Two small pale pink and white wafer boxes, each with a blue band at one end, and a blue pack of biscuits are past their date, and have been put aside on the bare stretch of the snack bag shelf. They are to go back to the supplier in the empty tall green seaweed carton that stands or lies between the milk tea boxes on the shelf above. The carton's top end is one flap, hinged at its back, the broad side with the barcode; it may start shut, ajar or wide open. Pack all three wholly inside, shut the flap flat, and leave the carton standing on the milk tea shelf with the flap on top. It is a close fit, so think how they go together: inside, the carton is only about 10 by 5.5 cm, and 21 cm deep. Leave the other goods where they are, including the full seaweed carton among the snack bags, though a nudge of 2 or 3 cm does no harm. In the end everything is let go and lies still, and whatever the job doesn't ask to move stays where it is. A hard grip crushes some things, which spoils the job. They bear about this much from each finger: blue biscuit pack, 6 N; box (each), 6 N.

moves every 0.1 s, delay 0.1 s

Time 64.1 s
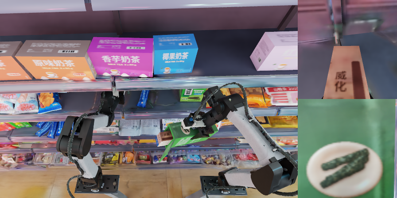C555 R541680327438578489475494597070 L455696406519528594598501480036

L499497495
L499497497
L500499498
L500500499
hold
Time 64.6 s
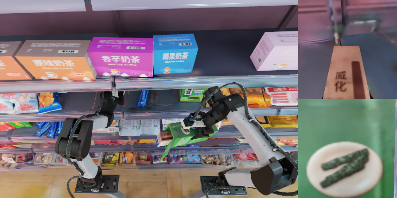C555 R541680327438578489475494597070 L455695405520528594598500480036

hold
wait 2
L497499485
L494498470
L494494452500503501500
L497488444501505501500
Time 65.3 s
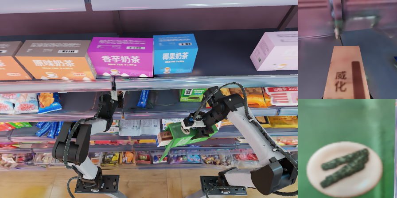C555 R541680327438578488475494597070 L454695396520529594598500479036

L505486439500511502500
L512488436498515503500
L520492435496520504500
L525497433493523505500
L530501432491527507500
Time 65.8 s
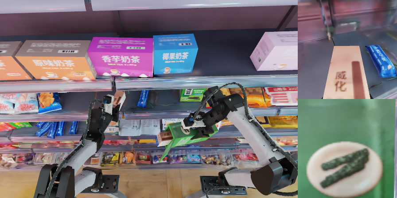C555 R541680327438578488475494597070 L456683370535523591593504463036

L533505430488529508500
L537507430486533509500
L539505430485535510500
L540496431487537510500
L541491429488539510500
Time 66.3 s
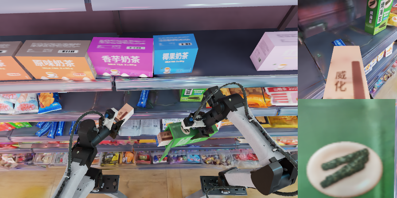C555 R541680327438578488475494597070 L469675342566532568569510428036

L540491428488539510500
L538489428489538509500
L536491438490533508500
L533495449491528507500
L529502469492518506500
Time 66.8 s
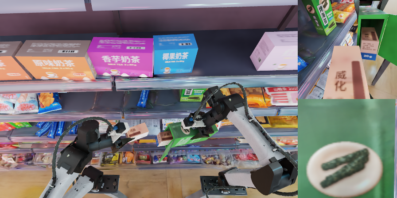C555 R541680327438578488475494597070 L483669318585541533532509406036

L525505484494511505500
L517503498497503504500
L513499505
L508494508
L506491508501497498500
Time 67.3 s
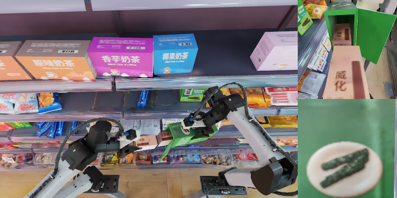C555 R541680327438578488475494597070 L490673313585548520520506402036

L505491507501498498500
L505491505
L505492505
L504492505
L504493504
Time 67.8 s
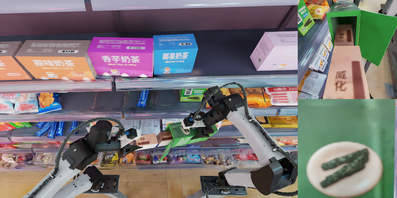C555 R541680327438578488475494597070 L490672314585547522522506403036

L503494502
L501496501
L500498500
hold
hold
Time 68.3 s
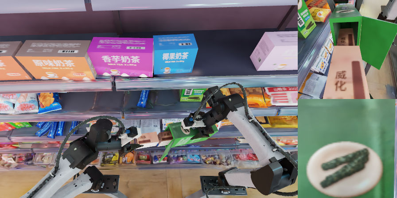C555 R541680327438578488475494597070 L491670315586546522522506403036

hold
L503502500
L506503501
L506504502
L507504503
L507505503
L506506502
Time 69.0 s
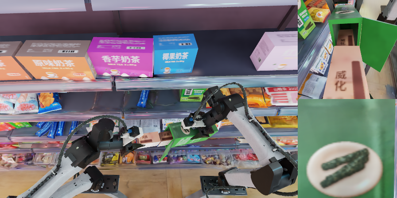C555 R541680327438578488475494597070 L493670315586546522521506403036

L506507503
L507508503
L506510502
L506511503
L506512503
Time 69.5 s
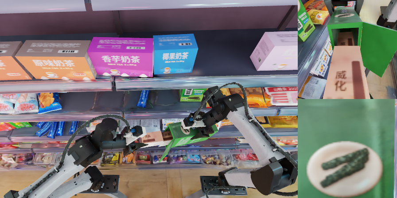C555 R541680327438578488475494597070 L496670316586545522522507403036

L506511502
L507512502
L507511503
L506511502
L506511502
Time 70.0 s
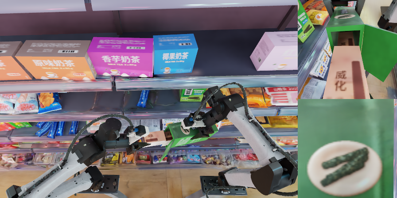C555 R541680327438578488475494597070 L499672317586546522521506403036

L506512502
L505511502
L506511502
L507511502
L506511502
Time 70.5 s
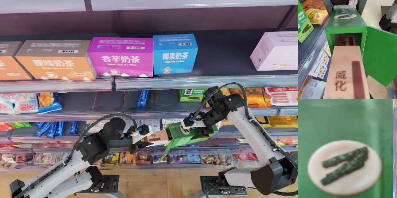C555 R541680327438578488475494597070 L502673318586546522521506403036

L506511502
L506510502
L506510501
L506511502
L506511502
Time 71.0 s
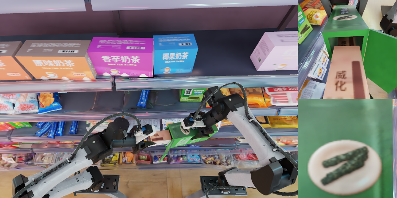C555 R541680327438578488475494597070 L505674318586546522521506403036

L506510502
L506511502500499500500
L506511502
L505511501
L506511502
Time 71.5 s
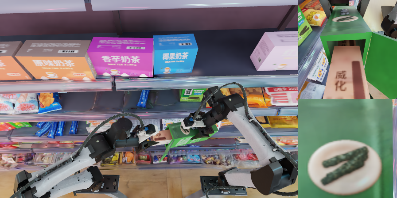C555 R541680327438578488475494597070 L508675319586546522522506403036

L506512502499499500500
L505512502
L506512501
L506511501500500500500
L506511501
